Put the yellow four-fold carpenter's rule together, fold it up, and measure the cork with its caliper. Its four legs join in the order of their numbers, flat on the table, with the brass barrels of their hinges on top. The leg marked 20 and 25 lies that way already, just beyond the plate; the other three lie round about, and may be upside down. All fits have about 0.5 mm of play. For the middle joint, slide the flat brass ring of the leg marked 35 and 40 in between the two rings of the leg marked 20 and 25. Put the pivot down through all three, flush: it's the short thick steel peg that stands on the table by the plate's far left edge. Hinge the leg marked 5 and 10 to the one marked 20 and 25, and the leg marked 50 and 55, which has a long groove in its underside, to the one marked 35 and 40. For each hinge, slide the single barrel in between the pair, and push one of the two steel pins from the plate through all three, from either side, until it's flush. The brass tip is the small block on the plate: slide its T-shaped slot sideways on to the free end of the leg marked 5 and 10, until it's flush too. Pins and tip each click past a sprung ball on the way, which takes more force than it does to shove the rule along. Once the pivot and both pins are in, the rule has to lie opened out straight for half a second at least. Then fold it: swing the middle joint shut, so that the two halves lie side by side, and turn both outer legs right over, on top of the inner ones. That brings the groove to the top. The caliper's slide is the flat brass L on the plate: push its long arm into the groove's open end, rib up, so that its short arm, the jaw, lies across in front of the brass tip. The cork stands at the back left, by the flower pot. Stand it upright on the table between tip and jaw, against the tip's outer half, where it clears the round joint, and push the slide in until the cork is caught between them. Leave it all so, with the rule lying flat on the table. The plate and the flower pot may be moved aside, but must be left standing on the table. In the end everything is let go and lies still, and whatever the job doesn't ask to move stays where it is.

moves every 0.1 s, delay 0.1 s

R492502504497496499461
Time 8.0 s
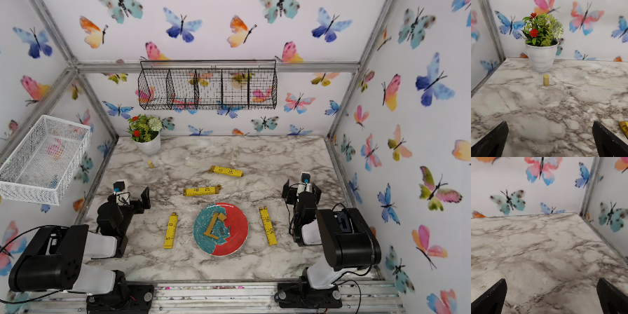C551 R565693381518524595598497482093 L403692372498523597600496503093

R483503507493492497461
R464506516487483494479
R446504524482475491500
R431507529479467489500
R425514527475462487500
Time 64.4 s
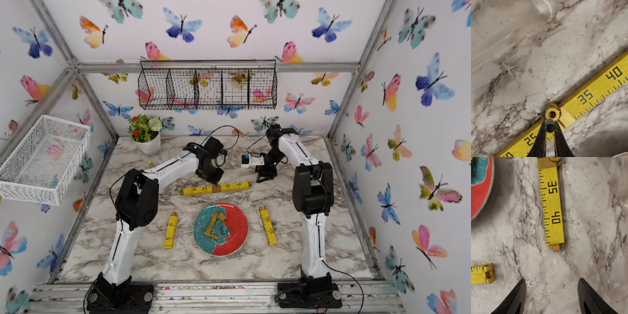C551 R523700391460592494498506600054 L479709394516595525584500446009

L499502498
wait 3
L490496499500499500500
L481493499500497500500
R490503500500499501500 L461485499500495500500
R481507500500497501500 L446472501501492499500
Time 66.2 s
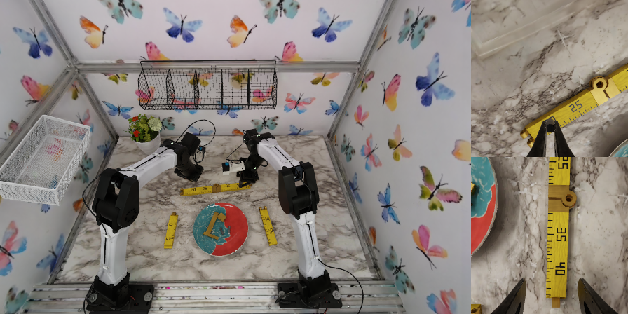C551 R504705389461592492485502599054 L458703393512596525590500456009

R498507505 L502494499
R499506503
R499503502 L500503500
L500503500
L500502501
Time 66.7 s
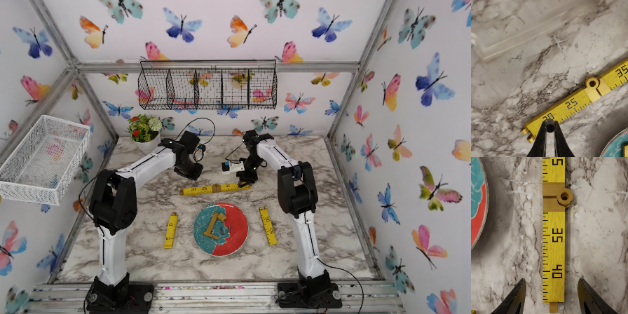C551 R503707391460591492487503599054 L458701393514596526589500455009

L500502501
L500502501
L500502501
L500502501
L500502501
hold
R499508501
R498515502
R498518502
R499519501
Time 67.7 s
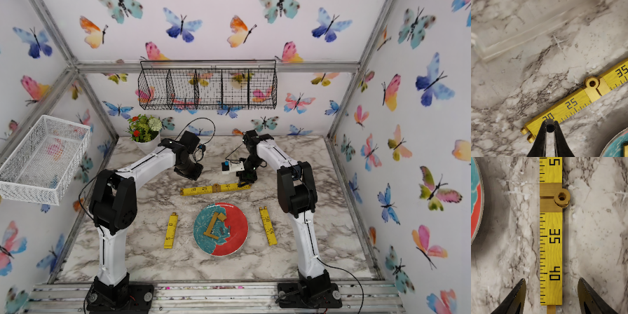C551 R503709392460591493487502599054 L458701393514596526589500455009

R500518498
R500517496
R500517496
R501516496
R501516496
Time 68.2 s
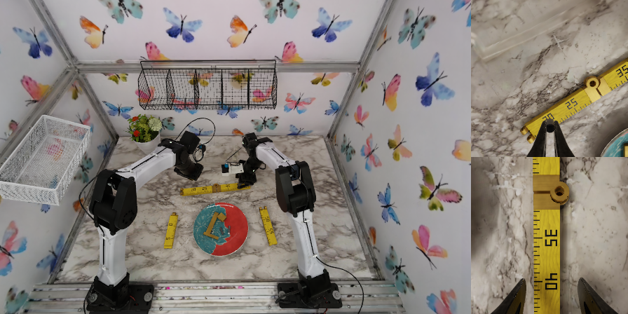C551 R502714393459591494487501599054 L458702393513596526589500455009

R501516495
R501514495
R501511494
R501508494
R501507494
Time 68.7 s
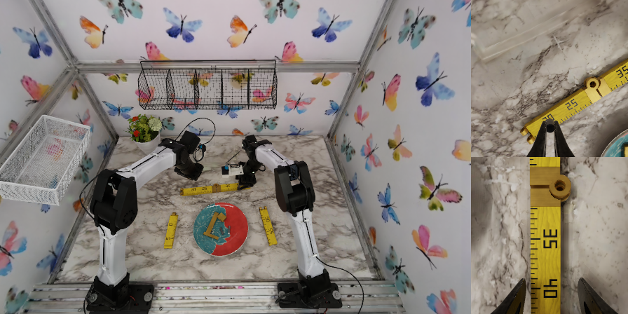C551 R502716393459591494487501599054 L458701393513596526589500455009

R501506494
R501506494
R501505495
R500503497
hold
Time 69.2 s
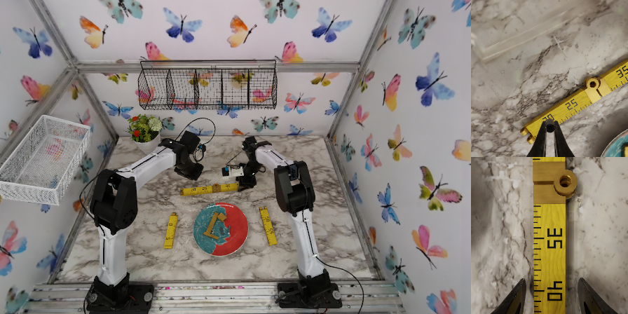C551 R503718392460591492487503599054 L458701393513596526589500455009

hold
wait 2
R500500500500500500494
R500500500500500500494
R500500500500500500488
R500500500500500500488
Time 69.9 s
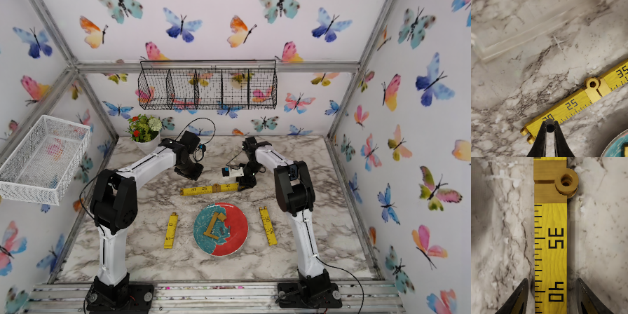C551 R503718391460591492487503599045 L458701393513596526589500455009

R500500500500500500488
R500500500500500500488
R500500500500500500488
R500500500500500500488
R500500500500500500488
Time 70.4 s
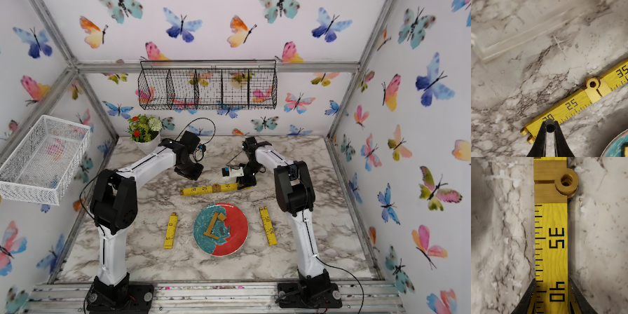C551 R503718391460591492487503599030 L458701393513596526589500455009

R500500500500500500494
R500500500500500500494
R500500500500500500494
R500500500500500500504
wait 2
R499499500498500499500
R497498499497500498500
R497498499497500498500
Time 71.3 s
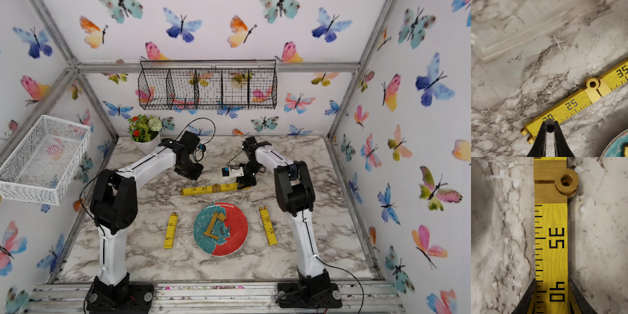C551 R503718392460591491487504599030 L458701393513596526589500455009

R498499500
hold
hold
hold
hold
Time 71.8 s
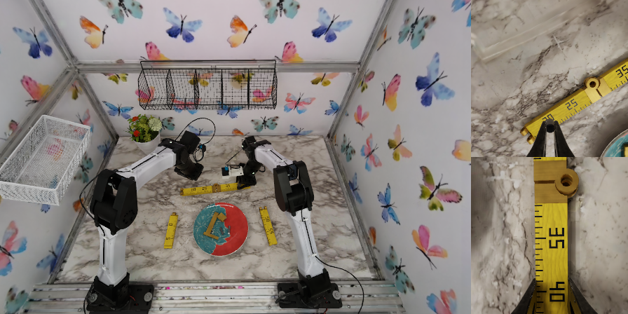C551 R503718392460591490488505599030 L458701393513596526589500455009

hold
hold
hold
hold
hold
